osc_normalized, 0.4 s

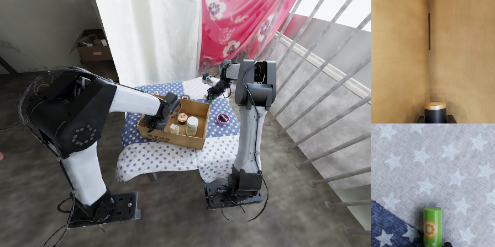R 528 -257 24, 34 23 -91, 55 -83 0, 18. L 340 85 36, 43 35 -83, -29 -82 -50, 21. Camera -65 -17 580, 59 -10 -80, -11 -99 4

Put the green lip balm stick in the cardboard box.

[0.004, 0.000, -0.016, 0.001, 0.007, 0.000, 0.95, -0.010, 0.006, 0.002, 0.003, 0.000, -0.008, 0.28]
